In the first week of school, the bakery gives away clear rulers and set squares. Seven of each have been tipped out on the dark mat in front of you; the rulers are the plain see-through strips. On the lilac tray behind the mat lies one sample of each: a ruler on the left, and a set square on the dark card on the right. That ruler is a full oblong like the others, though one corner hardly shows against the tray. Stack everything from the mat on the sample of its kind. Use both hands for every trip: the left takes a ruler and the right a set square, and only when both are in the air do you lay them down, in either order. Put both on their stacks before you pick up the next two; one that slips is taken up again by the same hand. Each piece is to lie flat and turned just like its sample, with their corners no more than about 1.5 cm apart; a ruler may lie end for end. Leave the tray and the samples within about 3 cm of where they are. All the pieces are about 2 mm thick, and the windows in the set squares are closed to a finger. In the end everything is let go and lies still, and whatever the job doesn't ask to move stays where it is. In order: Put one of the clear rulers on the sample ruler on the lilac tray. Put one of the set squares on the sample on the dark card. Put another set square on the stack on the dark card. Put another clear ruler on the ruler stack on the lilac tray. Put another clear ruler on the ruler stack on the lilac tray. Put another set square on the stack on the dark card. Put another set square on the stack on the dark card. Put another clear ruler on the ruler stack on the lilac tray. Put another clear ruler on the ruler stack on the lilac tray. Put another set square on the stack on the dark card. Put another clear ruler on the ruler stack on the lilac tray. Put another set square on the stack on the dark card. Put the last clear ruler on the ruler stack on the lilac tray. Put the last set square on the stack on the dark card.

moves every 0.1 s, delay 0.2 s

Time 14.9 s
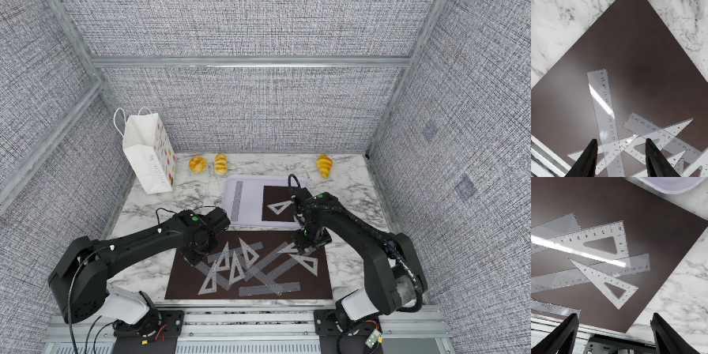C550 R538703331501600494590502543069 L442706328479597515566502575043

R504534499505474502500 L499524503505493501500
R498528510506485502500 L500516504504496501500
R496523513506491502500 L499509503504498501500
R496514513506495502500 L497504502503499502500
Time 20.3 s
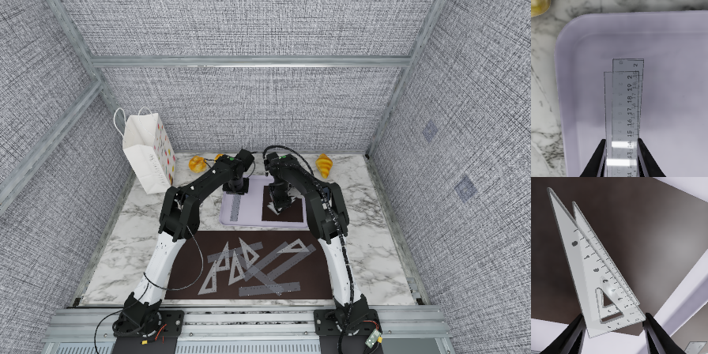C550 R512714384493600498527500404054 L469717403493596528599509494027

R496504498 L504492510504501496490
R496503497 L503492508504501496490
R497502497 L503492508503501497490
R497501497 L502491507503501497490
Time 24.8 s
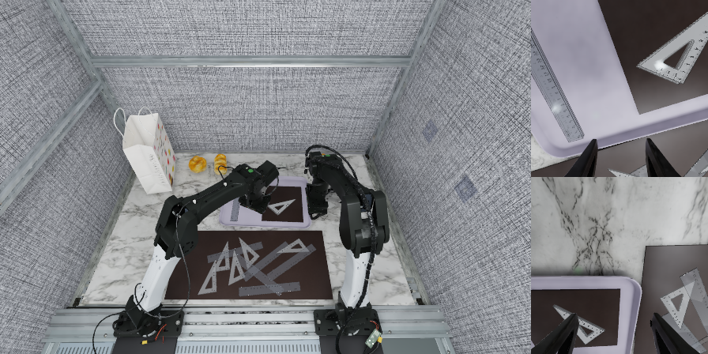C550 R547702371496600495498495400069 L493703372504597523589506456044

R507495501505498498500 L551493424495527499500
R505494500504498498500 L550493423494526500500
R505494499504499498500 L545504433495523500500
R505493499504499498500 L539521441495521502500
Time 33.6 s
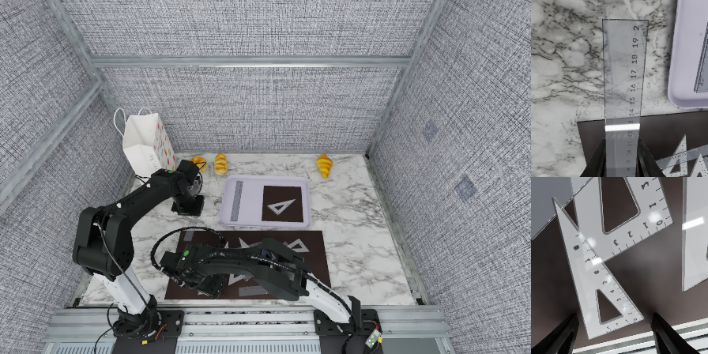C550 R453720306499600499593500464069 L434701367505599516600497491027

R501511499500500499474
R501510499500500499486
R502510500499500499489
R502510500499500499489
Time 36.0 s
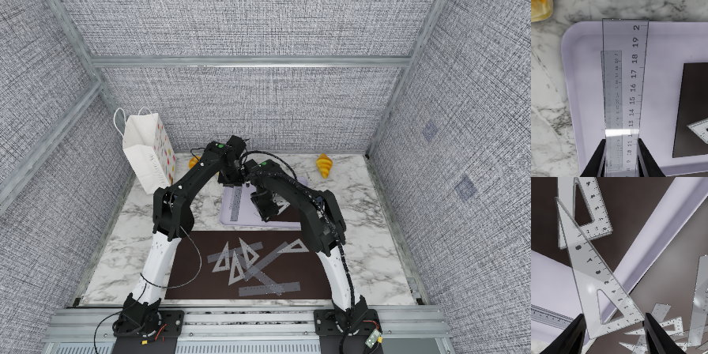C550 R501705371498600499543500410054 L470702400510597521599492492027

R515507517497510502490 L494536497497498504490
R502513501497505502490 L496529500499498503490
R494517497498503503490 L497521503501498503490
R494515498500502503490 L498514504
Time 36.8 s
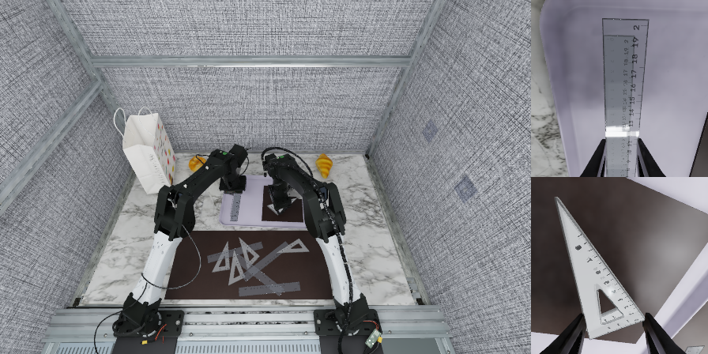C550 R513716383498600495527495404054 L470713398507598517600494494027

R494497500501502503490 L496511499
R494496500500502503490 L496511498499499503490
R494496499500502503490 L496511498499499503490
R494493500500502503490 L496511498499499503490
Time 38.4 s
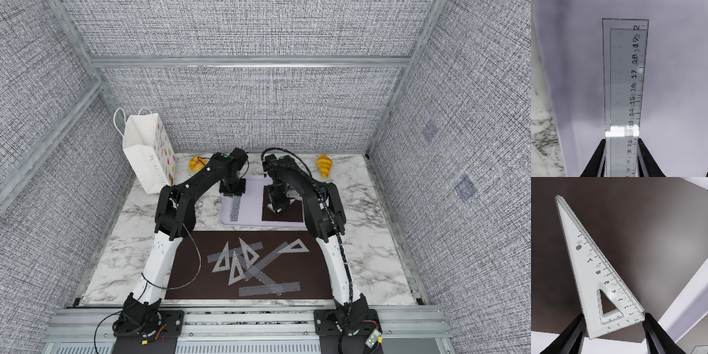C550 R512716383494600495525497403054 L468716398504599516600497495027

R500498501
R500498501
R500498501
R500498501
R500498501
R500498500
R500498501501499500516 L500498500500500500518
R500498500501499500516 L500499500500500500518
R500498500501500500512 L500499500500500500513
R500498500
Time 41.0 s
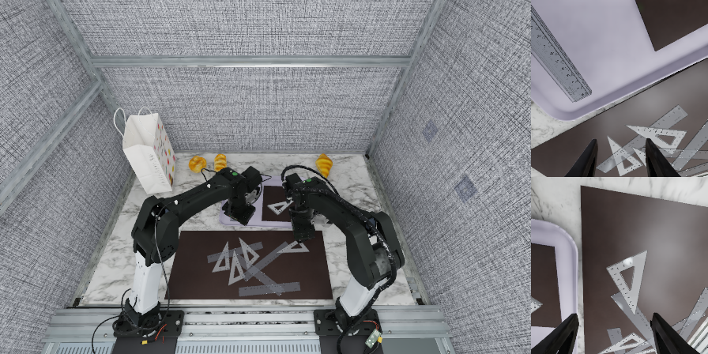C550 R531703346498600497512498401069 L479703357503600505581501442043

R499533512504504500500 L524493416499543499500
R499525512503503500500 L522494415499542500500
R500518508 L518505420499539500500
R502514504499503498500 L515515427500536501500
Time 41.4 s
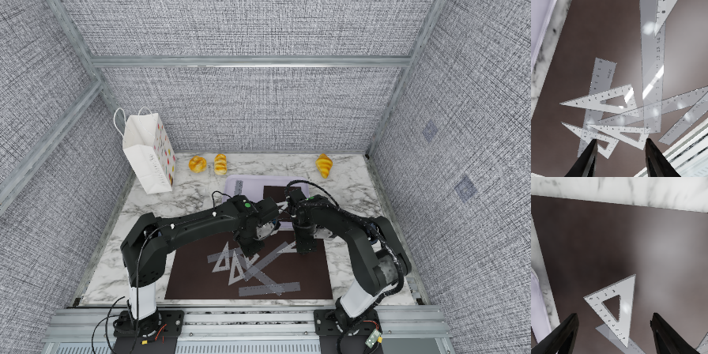C550 R533714343497600500508501400069 L488702329503600503546501411043

R503512501498503498500 L508528451500525500500
R504512499497502497500 L505536473500516499500
R504512498497502497500 L502536492500507498500
R504512498496502497500 L502534501500503498500
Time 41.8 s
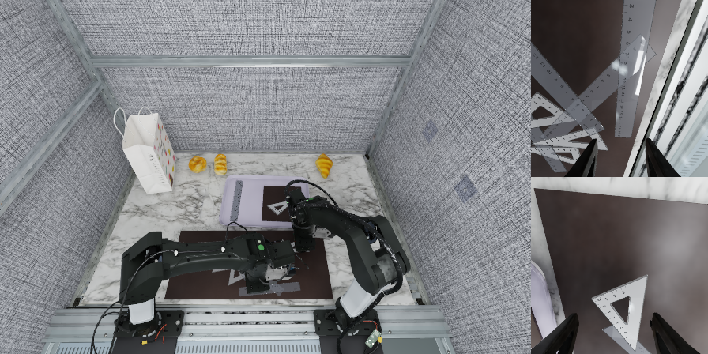C550 R532715345496600504508504400069 L493708305500600501511501401043

R504511498497502498500 L502525501
R503507499 L502517501
R502502500 L500509501
L498507501
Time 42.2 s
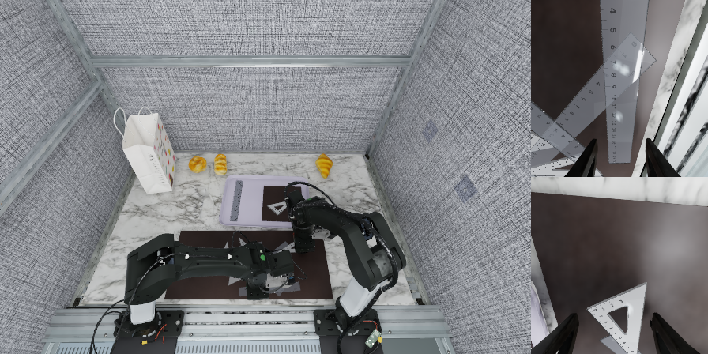C550 R533718344498600501506501400069 L494716304501600501508501400043

L496506500
L494506499
L494506499
L494506499
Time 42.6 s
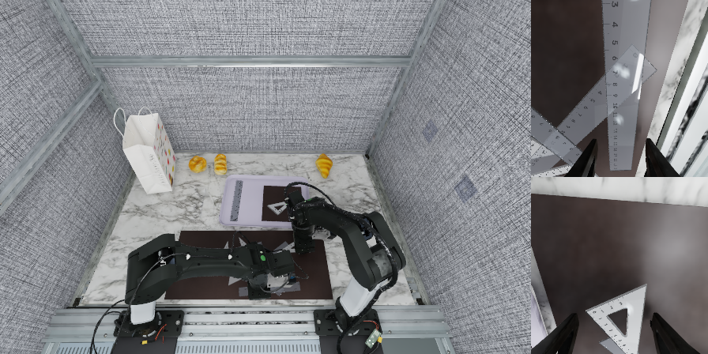C550 R533718344498600501506501400069 L495717305503600501508501400043

L495505499
L497503500
L498501500
hold
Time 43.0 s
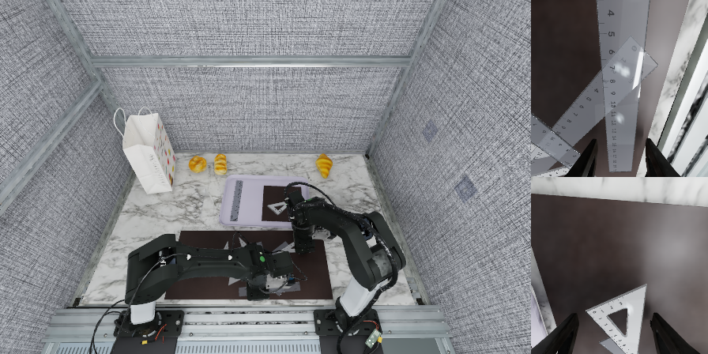C550 R533718344498600501506501400069 L494718304502600501507501400043

hold
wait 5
R500504500 L500505500
R499508501 L499510500
R499511501 L499512500
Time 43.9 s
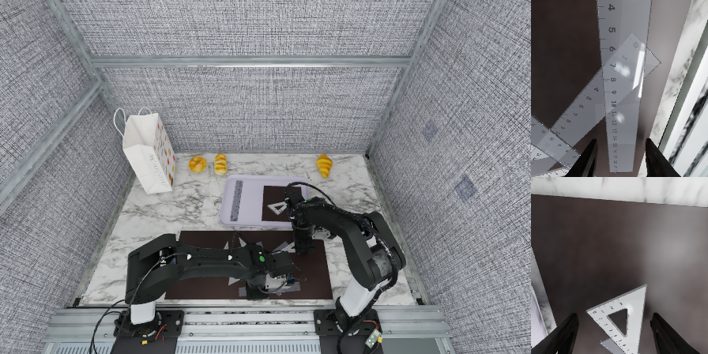C550 R533718344498600501506501400069 L494719305502600501507501400043

R499511501 L501513500
R499507502 L502509501
R499506502 L501508500
R499506501500499500474 L501508500500499500474
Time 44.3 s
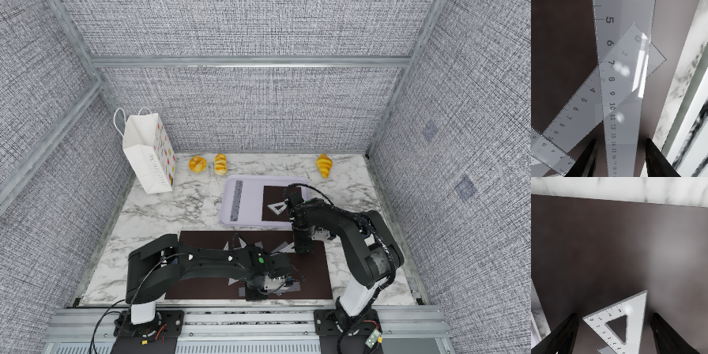C550 R533720344499600500506500400069 L493721305502600501507501400043

R499506501500499500474 L502508500500499500474
R499506500500499500486 L501507500500499500486
R499506500500499500489 L500507500500500501491
R499506500500500500489 L500507500500500501491
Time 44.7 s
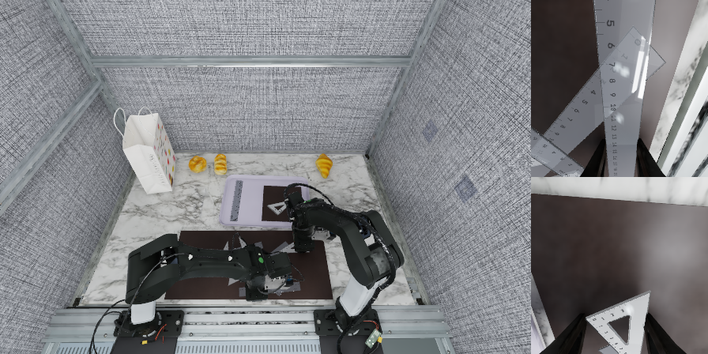C550 R533720344499600501506501400054 L493721305502600501507501400027

R500506499499500500489 L500507500500500501491
R500500499 L500501500
R500494499 L500495500
R500476499 L500477499
R499459500 L501460500
R499455501 L502456500
R499458501 L501459500
R501471496 L497470499
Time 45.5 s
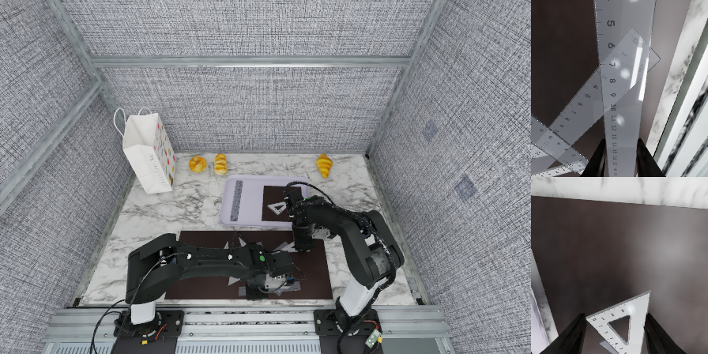C550 R533716345499600500506500400054 L493717305501600500507500400027

R502481495 L496479498
R501485497 L498484499
R499485500 L501484500
R499485501 L503484500501500497490
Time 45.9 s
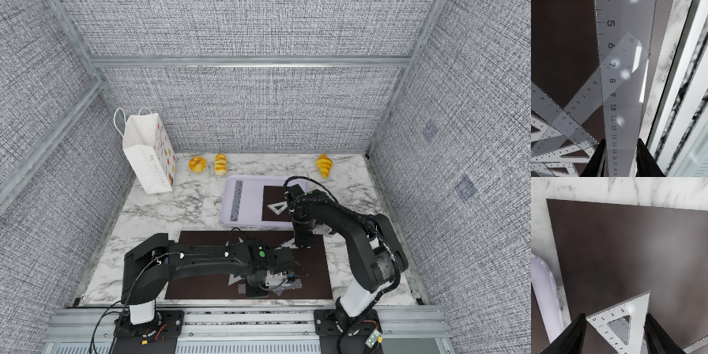C550 R533711345500600499506499400054 L493712305500600500507500400027

R498485502503499501490 L503484500501500497490
R499487502503499501490 L504486500501500497490
R499491501 L503490500
R500497500 L501497500
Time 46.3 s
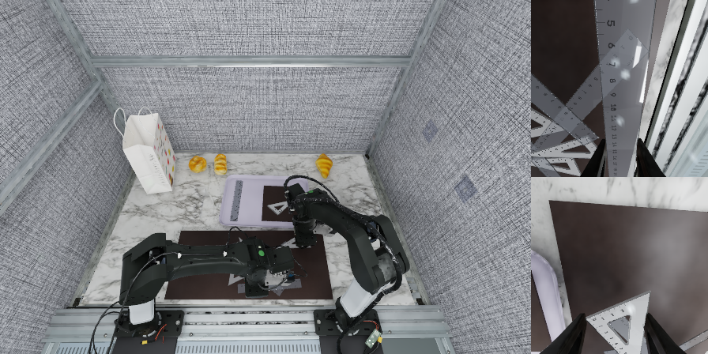C550 R533709345499600500506500400054 L493710305501600500507500400027

hold
hold
hold
hold
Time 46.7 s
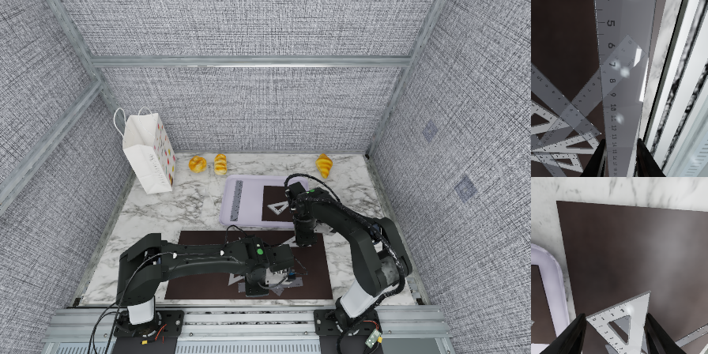C550 R533707345499600500506500400054 L494708305502600501507501400027

R499500502500496500490
R498500504500492500490
R494500511500476500490
R491502516499461499490
R488504521499445498490
R487506522498435498490
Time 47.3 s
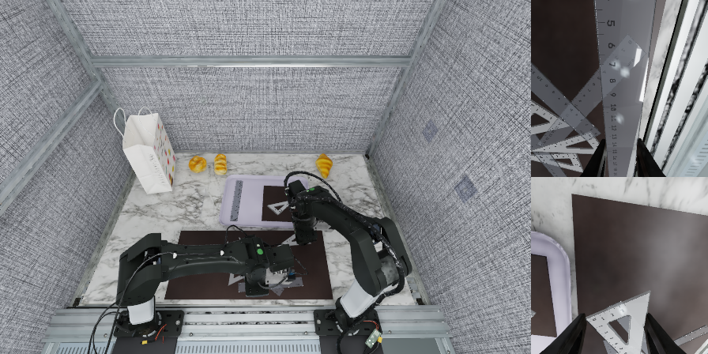C550 R532705347498600502518502402054 L494708305502600501507501400027

R486506522499429498490 L497501505500497500490
R485505523499426498490 L495501510500493500490
R485506522499425498490 L484501531499481500490
R484506522499424498490 L474500551499469500490
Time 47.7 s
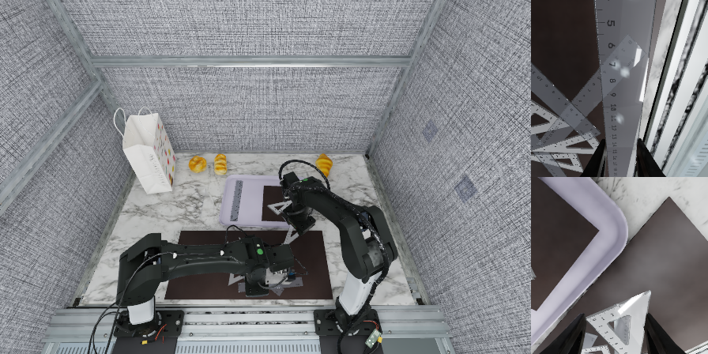C550 R527705355498600501570502428054 L493708305502600501507501400027

R484506521499423498490 L464499569498458499490
R484506521499423498490 L462497575498452498490
R483506522499422499490 L461497575498450498490
R483507522499422499490 L463496575498449498490
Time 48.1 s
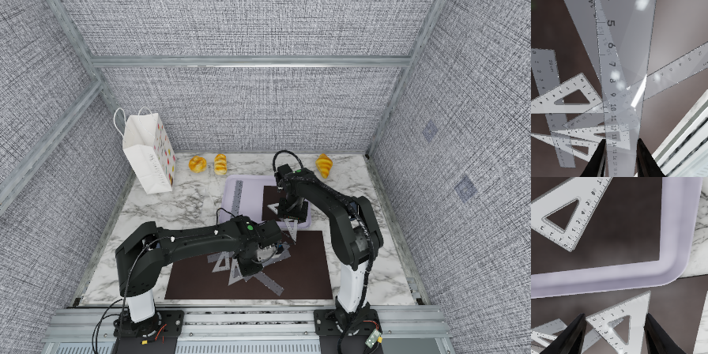C550 R523705364498600501600502492054 L484708323501600501539500408027

R482507521498422499490 L466497576498449497490
R482507520498422499490 L465502575496449498490
R482508520497422499490 L465505569495451498490
R482508518497422500490 L467505565495452498490
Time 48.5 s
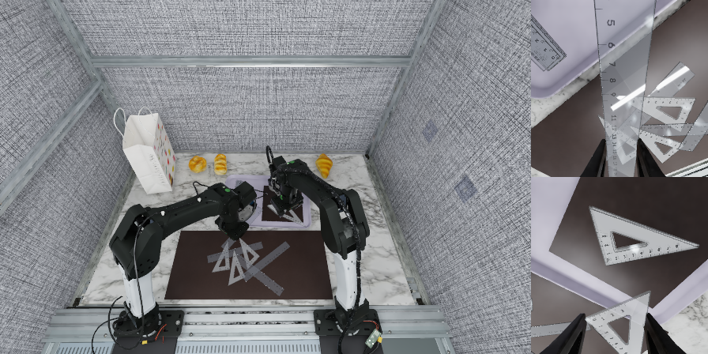C550 R518705373499600501580500561054 L471706350503600504582499442027

R483509516496425500490 L476504546495463498490
R484510513495428500490 L484504529495473499490
R487514507495443500490 L493504509495485500490
R490518500494457500490 L500504499495493500490
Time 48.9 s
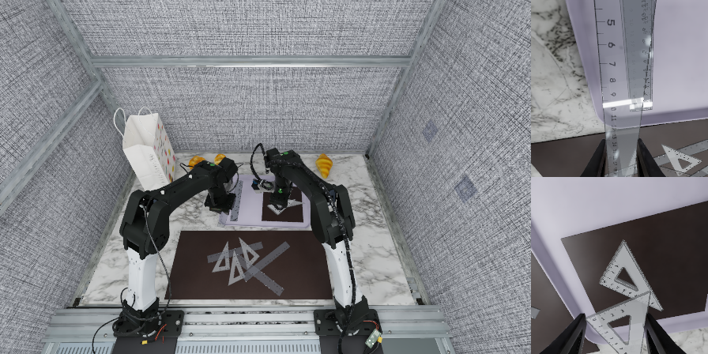C550 R514704382500600502520498598054 L459706373504600505599497485027

R493523493494474500490 L502505496496497500490
R493525492494485501490 L502505497497498499490
R493525493495492502490 L502506498497499499490
R494526493495495502490 L502506498497499500490
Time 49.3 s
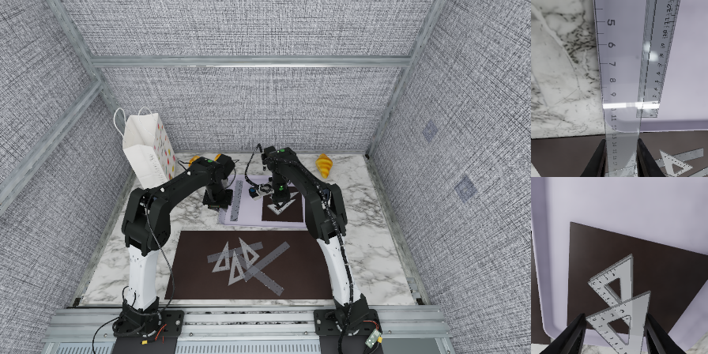C550 R512706385501600501480500598054 L458706374504600504600497494027

R493524494496497502490 L501506498
R493522495496498502490 L501504499
R493521495496499502490
R493520494496499502490
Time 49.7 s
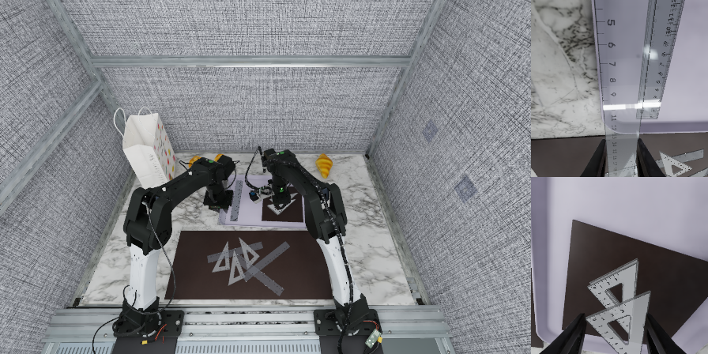C550 R512709385501600500475500597054 L458708374504600502600496495027

R494520493495499502490
R494519493495499502490
R493517494495499502490
R494517493495499502490
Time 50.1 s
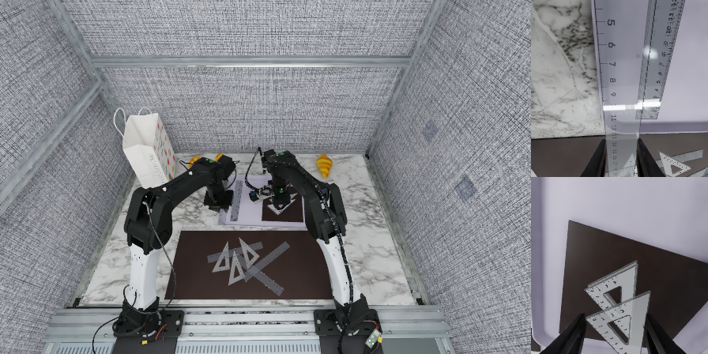C550 R512710385501600501475500597054 L458707374504600501600496495027

R494517493495499502490
R495514494496499502490
R495509495
R497503498
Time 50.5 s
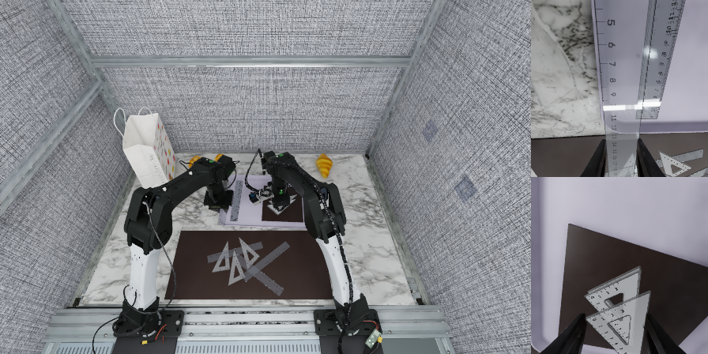C550 R512713384500600498475502597054 L458707374504600501600496495027

R498500499
hold
hold
hold
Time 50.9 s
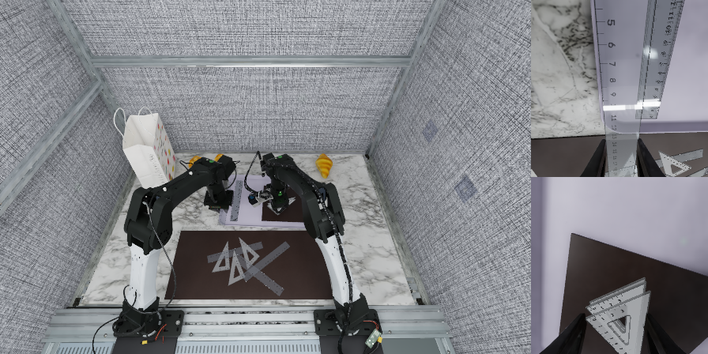C550 R511715383499600497474503597054 L458707374504600501600496495027

R501499500500500499516
R501499500500500499516
R501498500500500499512
hold
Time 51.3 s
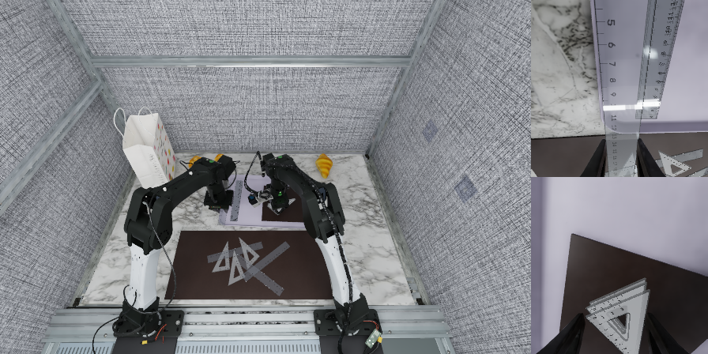C550 R511715383499600496474503597063 L458707374504600501600496495027

hold
hold
R501492501
R501486501
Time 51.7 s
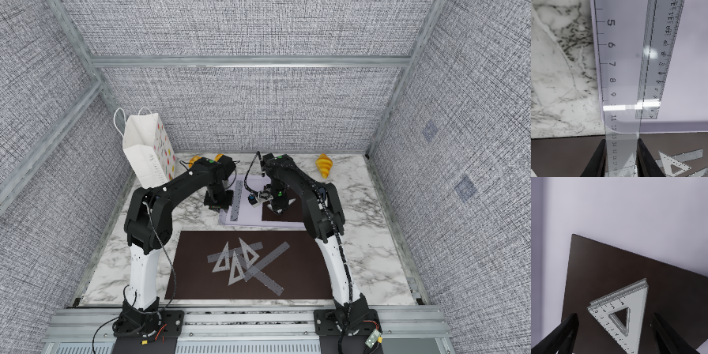C550 R511715383499600496474503597069 L458707374504600501600496495027

R501473501
R503463499
R513468490500502499500 L503500505
R524480480499504499500 L506500510
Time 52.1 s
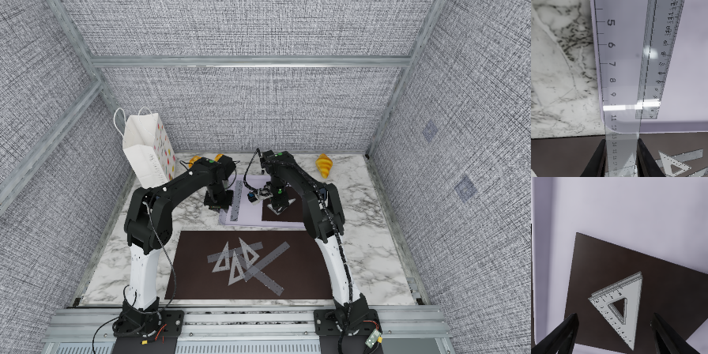C550 R510710384498600497474502597069 L458707374504600501600496495027

R532490474498505498500 L517502525
R529485482502505500500 L525503535500501500490
R519482498507504502500 L524512533
R510485504507503502500 L516520521
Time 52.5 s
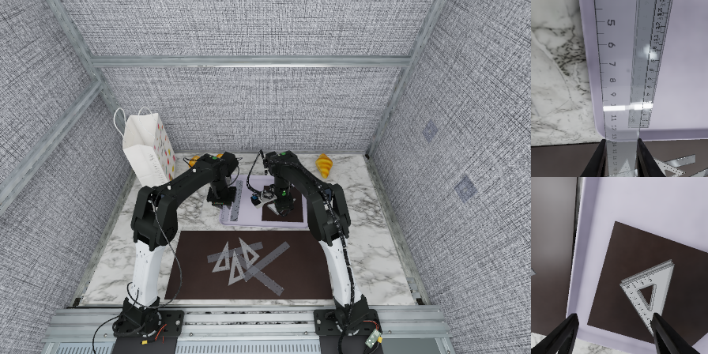C550 R516707376502600490475510596069 L462707380505600503600496494027

R504489507506502502500 L504520504496500502490
R503492506505501501500 L499515499497500501490
R503492504504501501500 L498508497
R503492504504501501500 L498505498
